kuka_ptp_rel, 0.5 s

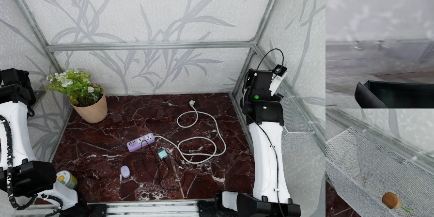R joints -6 72 97 -56 40 19, 300 -449 436, 58 -71 -39, -77 -64 3, 54. L joints 23 92 114 -78 -48 -48, 263 550 391, 6 84 -54, 100 -7 1, 91. Camera -151 -55 896, 65 0 -76, -2 -100 -1

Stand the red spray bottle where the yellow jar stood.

R: GRIP(55.3)
L: PTP_REL {A1 3.45, A2 0.14, A3 -3.23, A4 2.49, A5 1.08, A6 2.71}
L: GRIP(91.8)
